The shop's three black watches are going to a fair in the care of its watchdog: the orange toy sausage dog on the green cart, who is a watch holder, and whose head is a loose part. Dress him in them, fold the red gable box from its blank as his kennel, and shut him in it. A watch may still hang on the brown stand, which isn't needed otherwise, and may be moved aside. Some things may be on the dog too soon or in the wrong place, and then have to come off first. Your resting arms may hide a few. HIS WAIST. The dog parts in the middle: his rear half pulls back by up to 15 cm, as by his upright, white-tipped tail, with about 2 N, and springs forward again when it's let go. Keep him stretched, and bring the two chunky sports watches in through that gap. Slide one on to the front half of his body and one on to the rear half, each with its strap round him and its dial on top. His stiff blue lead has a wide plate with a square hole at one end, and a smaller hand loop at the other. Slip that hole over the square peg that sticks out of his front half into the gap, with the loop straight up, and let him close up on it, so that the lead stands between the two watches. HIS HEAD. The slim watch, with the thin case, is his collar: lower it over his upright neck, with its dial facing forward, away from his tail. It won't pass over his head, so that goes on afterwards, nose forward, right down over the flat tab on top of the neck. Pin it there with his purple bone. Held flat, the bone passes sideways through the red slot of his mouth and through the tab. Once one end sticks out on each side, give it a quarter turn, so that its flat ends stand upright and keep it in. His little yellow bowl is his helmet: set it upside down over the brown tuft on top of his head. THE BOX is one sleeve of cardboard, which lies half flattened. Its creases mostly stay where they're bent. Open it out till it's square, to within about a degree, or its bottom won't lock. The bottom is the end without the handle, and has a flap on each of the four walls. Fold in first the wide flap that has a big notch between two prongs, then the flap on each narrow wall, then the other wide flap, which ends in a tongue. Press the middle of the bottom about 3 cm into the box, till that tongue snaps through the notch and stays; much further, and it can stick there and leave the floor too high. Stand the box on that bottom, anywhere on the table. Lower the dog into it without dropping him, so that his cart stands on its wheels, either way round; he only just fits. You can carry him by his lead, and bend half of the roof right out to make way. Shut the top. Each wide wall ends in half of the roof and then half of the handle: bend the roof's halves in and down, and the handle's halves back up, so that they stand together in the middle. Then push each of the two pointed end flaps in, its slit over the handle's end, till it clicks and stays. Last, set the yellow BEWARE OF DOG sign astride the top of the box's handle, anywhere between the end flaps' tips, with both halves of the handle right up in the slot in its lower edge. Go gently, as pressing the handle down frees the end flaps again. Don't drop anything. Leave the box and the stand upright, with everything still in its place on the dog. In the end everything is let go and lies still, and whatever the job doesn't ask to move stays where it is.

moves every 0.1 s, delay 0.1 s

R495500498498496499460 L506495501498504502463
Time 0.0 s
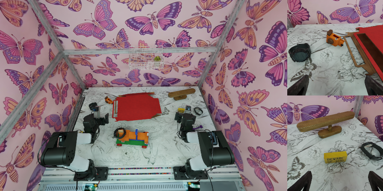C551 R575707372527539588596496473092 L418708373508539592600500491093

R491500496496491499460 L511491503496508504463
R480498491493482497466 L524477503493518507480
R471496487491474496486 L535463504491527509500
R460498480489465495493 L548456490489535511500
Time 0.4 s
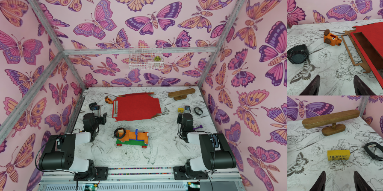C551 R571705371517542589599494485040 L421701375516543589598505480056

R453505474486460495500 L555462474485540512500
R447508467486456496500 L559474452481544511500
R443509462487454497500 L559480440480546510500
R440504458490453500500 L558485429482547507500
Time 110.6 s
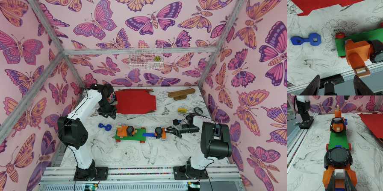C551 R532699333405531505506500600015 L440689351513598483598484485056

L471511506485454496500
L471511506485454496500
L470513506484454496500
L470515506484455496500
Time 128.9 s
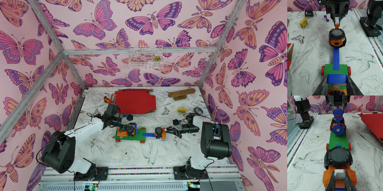C551 R532700333405531505506500600015 L484692336587548494494500400031

L493500500
L496500500
L498500500
hold
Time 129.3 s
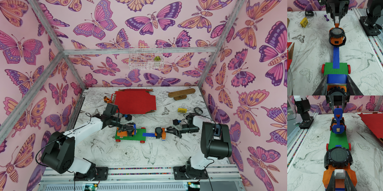C551 R532699333405531505506500600015 L483692336587549494494500400031

hold
hold
hold
hold
hold
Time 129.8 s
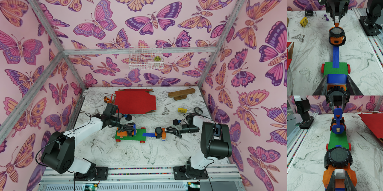C551 R532699333405531505506500600015 L483692336587549494494499400031

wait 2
R491500501
R482500501
R471501502
R464500505
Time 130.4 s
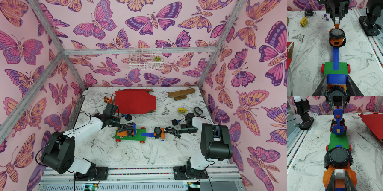C551 R528700332405531504505500600015 L483692335587549493493498400031

R461500510 L500500502
R460499516501504499500 L500500503
R459499518502505499500 L500499504
R461499519502505498500 L500499504
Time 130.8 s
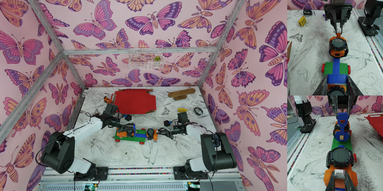C551 R515700331405530501502502600016 L483692335587549492493497400031

R472499518503506498500 L500499504
R477499517503507498500 L500499504
R480500517503507499500 L501499505
R480500517504507499500 L500500504
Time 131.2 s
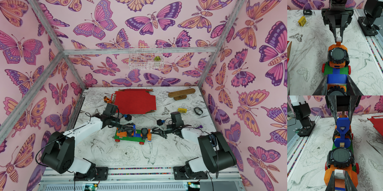C551 R507700331405531500501504600016 L482692335587549492493497400031

R485500516504506499500 L500500504
R487501515505507499500 L501500504
R489501515505507499500 L501500504
R488501515505506498500 L501500504
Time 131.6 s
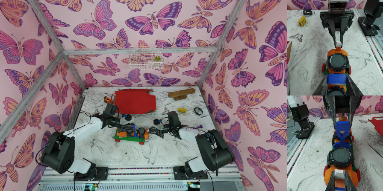C551 R503700332405530500502505600016 L482692335587549492493497400031

R492501515505506498500 L501500504
R492501514505506498500 L501500504
R490501515505506498500 L501500504
R488501515505506498500 L500500504
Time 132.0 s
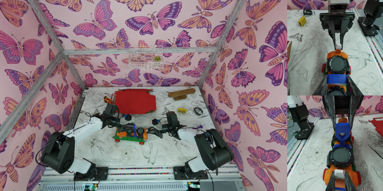C551 R501700332405530500501505600016 L482692335587549492493496400031

R490501515504506498500 L501500504
R493501515504507499500 L501500504
R496501514504507499500 L501500504
R496501514505506499500 L500500504
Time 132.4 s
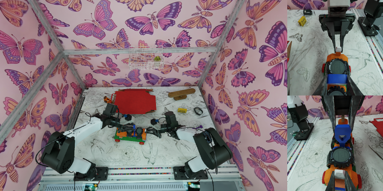C551 R499700332405530500501505600016 L482692335587549492493496400031

R497501514505506498500 L500500504
R497501514505506498500 L501500504
R497501514505506498500 L501500504
R497501514505506498500 L501500504
R497501514505506498500 L501500504
R497501514505506498500 L500500504
R497501513505506499500 L500500504
R497501513505506498500 L501500504
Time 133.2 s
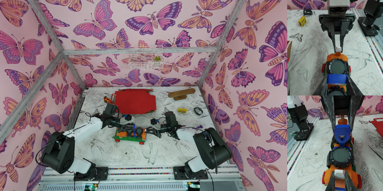C551 R499700333405530500502505600016 L482692335587549493493497400031

R497501513505506498500 L501500503
R497501512505506498500 L501500503
R497501512505506498500 L501499503
R497501512505505498540 L501500503502500501518
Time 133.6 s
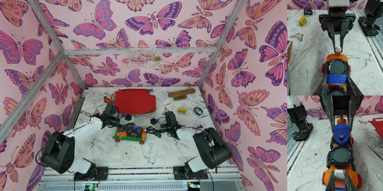C551 R499700333405531501503505600016 L482692335587549493494497400031

R498501511505505499540 L501499503502500501518
R499501512506505499540 L501499502502500501516
R500500514507505499524 L500502498
R500500513507505498515 L499504495
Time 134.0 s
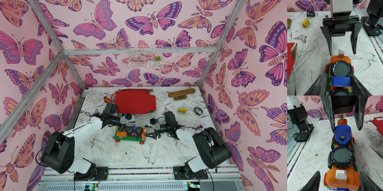C551 R498700332405531500502507600076 L483691337587549496494501400048

R500500513508505498500 L499504494497501501500
R500500513508505499500 L499505494497501501500
R500500513508505498500 L499505494497501501500
R500500513508505498500 L499505494497501501500
R508498513508505498500 L492501494497501501500
R516495512508505498500 L484497495497501501500
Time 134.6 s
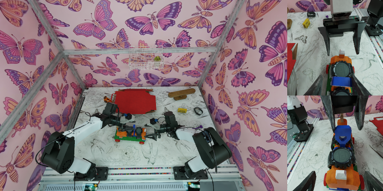C551 R498700332405531500502508600079 L483691337587549496494502400048

R529492513508506498500 L474490496496500501500
R538487514509506498500 L468482496496500500500
R546493523509510495500 L463473502495496500500
R550500531508514491500 L462468506493493499500
